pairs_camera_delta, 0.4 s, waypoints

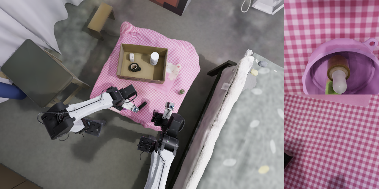R 110 105 834, -11 -46 88, 95 20 23, 77. L -123 48 891, 0 15 99, -51 85 -13, 14. Camera 930, 0 -16 -99

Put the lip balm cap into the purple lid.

R: grip=+1 | L: position x=+0 y=+0 z=+0 rotation rx=-0.1 ry=-0.5 rz=+0.1 grip=+10
